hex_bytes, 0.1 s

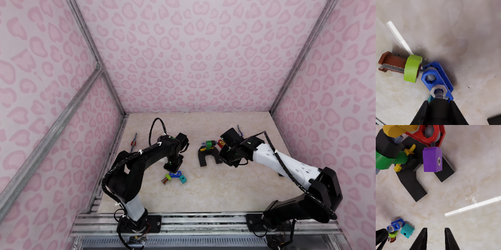R 174 731 396, -22 93 28, 81 34 -48, 20. L -81 807 378, 0 100 -3, 44 3 90, 25. Camera 872, -1 75 66, 100 1 0

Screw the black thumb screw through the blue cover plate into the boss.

800800800800800800CAA8037F78187C17F5805FFF
